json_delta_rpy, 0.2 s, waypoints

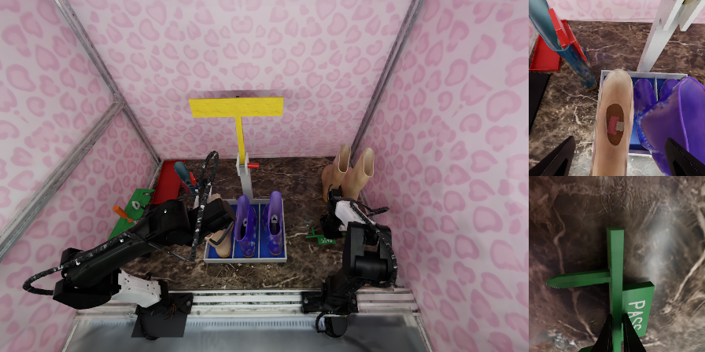R 249 -340 26, -2 0 -100, -100 -6 2, 11. L 211 97 312, 70 3 -71, 4 -100 0, 83. Camera -112 -82 889, 63 1 -78, -1 -100 -2

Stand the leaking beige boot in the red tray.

{"right": {"position": {"x": 3.3, "y": 0.8, "z": -1.2}, "rotation": {"roll": 0.0, "pitch": -1.1, "yaw": 0.2}, "grip": 0.00}, "left": {"position": {"x": 26.9, "y": -6.4, "z": -23.4}, "rotation": {"roll": -1.4, "pitch": -0.9, "yaw": -1.9}, "grip": 0.79}}
